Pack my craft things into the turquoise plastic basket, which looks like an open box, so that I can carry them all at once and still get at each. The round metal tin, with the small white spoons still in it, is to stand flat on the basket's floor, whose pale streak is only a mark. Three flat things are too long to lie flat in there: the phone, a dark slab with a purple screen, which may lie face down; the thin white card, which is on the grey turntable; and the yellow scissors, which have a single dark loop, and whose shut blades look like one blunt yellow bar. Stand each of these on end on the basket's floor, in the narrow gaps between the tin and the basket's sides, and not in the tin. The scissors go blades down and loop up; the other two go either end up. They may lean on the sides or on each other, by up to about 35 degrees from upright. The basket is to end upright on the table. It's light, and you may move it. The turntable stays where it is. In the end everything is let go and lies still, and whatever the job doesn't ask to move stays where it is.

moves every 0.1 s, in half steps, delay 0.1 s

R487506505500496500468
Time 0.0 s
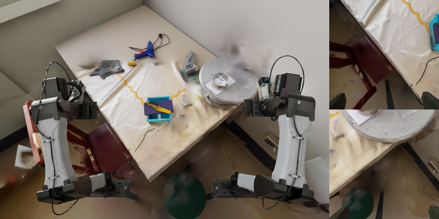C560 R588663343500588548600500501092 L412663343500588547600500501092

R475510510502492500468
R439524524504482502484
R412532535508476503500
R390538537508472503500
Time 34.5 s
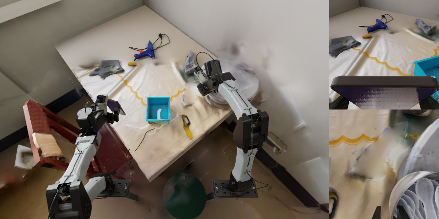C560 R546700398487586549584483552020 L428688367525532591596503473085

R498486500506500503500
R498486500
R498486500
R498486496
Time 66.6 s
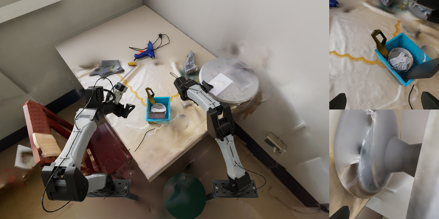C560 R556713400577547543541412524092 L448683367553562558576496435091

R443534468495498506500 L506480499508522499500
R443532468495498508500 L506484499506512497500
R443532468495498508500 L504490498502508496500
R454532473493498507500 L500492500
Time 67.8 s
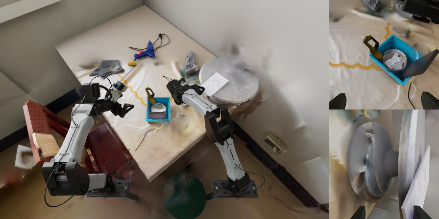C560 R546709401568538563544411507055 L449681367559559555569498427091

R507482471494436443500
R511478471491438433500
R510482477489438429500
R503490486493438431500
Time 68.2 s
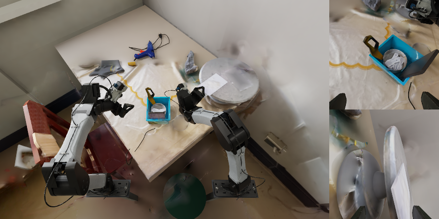C560 R546705400550515585528404500055 L449681367559559555569498427091

R502492496498440436500
R494492499497450447500
R484502500494458459500
R480508498493470473500
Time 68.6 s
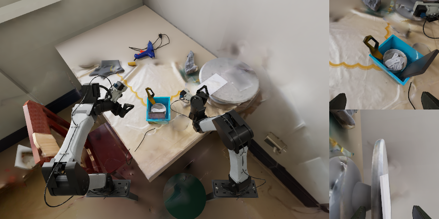C560 R549702400532501595506400499055 L449681367559559555569498427091

R482508494494480483500
R489508493495488489500
R493508491497492494500
R497508490496494496500
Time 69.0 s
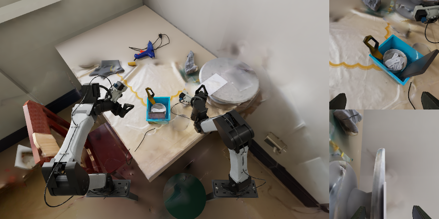C560 R547702401526500597501400500055 L449681367559559555569498427091

R497510490494496495500
R499506492496496498500
R498498496
R498496496
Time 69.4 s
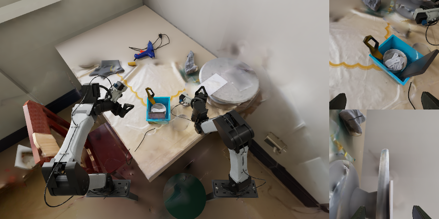C560 R547704400524502597499400502055 L449681367559559555569498427091

R500492498
R500490498
R500488498
R500490500
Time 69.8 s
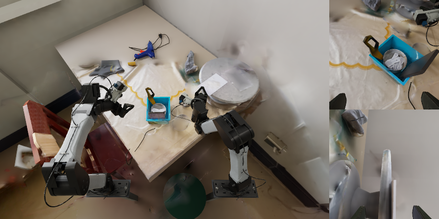C560 R547704400524502597499400502055 L449681367559559555569498427091

R500494500
hold
hold
R502498504500496500466
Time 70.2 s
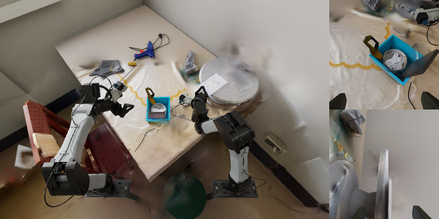C560 R547703400524502597499400502055 L449681367559559555569498427091

R501496508500494500466
R503496510500492500483
R503496512502490500500
R501496508502492500479
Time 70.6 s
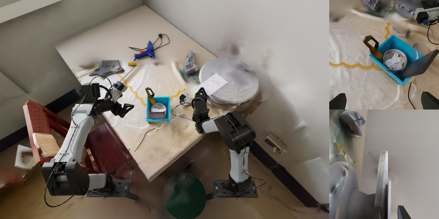C560 R547703401521502598499400502021 L449681367559559555569498427091

R499498506500494500479
R498498504500496500495
hold
R502496502
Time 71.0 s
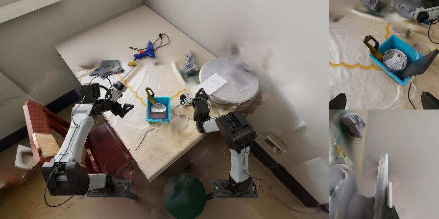C560 R547703401518502598499400502002 L449681367559559555569498427091

hold
R502488500
R502482500
R496456498502502502499
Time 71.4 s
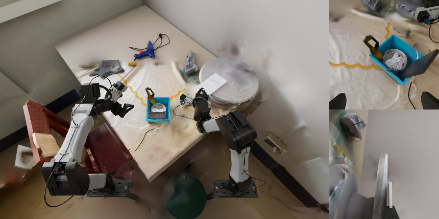C560 R547702401518502598499400503002 L449681367559559555569498428091

R490436497499504506499
R465406488496510524499
R443376484496516542499
R420354478502522561499
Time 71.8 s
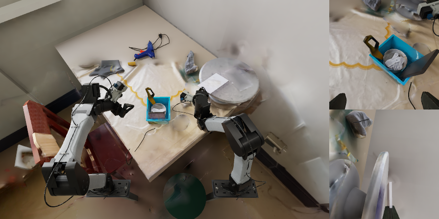C560 R544696399520516597500401517002 L449681367559559555569498428091

R420348474505528571499
R432376473504534579499
R438400474504538583499
R440428478503538589499
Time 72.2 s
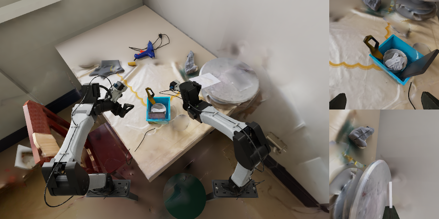C560 R531678394525533591528408526002 L449681367559559555569498428091

R435448483505538593499
R433488489501536593499
R429518491495534592499
R425534490491530594499
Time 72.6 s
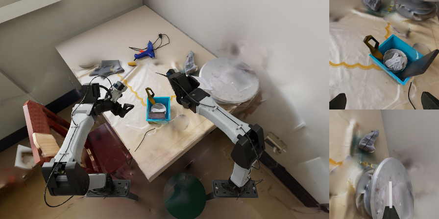C560 R524670388525548584565427522002 L449681367559559555569498428091

R421536488490528596499
R421540486488526595499
R419546484484526595499
R421552484483524591499
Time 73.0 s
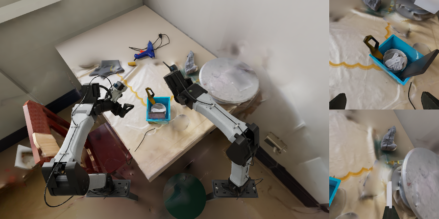C560 R517674385511561579593465514002 L449681367559559555569498428091

R421552482481522587499
R429550483482518575499
R442550478480514560499
R456534479485510545499
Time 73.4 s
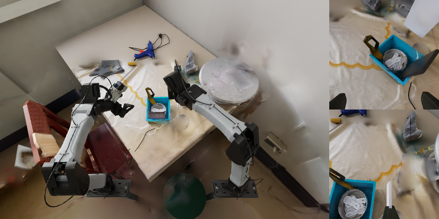C560 R508680383493568573600504505002 L449681367559559555569498428091

R465518484491508533499
R475506487496504522499
R481498492499502512499
R486496495501502506499
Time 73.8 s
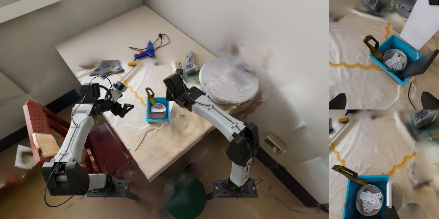C560 R505683382487570570599517502002 L449681367559559555569498428091

R488496495
R488496495
R488496497
R490496497
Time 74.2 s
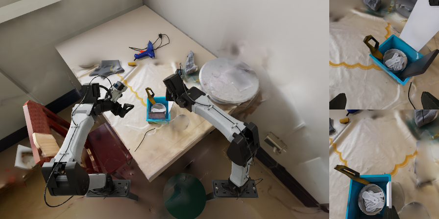C560 R504683381486570570598518501002 L449681367559559555569498428091

R496496500
hold
R502498504
R502498502
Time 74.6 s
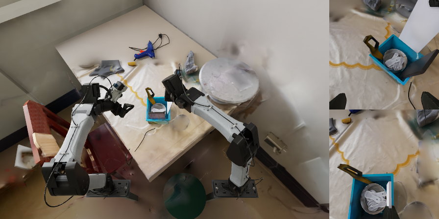C560 R504682381486570570598519501002 L449681367559559555569498428091

hold
hold
hold
hold
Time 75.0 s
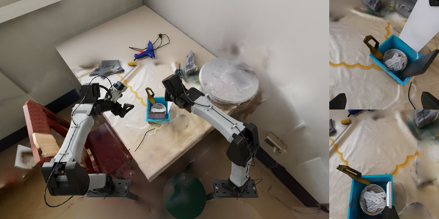C560 R504682381487570571598518501002 L449681367559559555569498428091

R500504502
R500508504
R497526508496500496499
R497544510493500491499
R495566514489500487499
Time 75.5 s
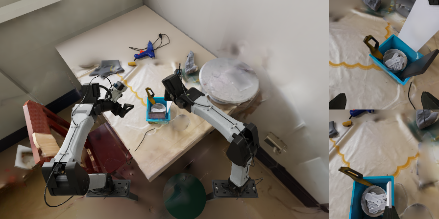C560 R503682381486569571598519501002 L449681367559559555569498428091

R490588517487498485499
R486602519485498484499
R486602517485498484499
R489598513485496484499
